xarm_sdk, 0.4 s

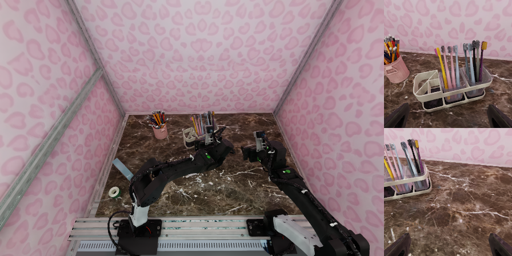R 327 -243 204, 86 18 -48, 20 -98 0, 92. L 384 -14 206, 94 19 -29, 18 -98 -4, 92. Camera -112 51 889, 63 0 -77, 0 -100 -1
right.set_servo_cartesian([327.5, -243.2, 203.8, -179.5, -61.3, 11.0])
right.set_gripper_position(844)
left.set_servo_cartesian([384.0, -14.4, 206.3, -171.9, -72.7, 2.8])
left.set_gripper_position(846)

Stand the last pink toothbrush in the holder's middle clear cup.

right.set_servo_cartesian([327.5, -243.1, 203.7, -179.5, -61.3, 11.0])
right.set_gripper_position(850)
left.set_servo_cartesian([382.7, -13.7, 210.1, -174.8, -72.5, 5.3])
left.set_gripper_position(850)
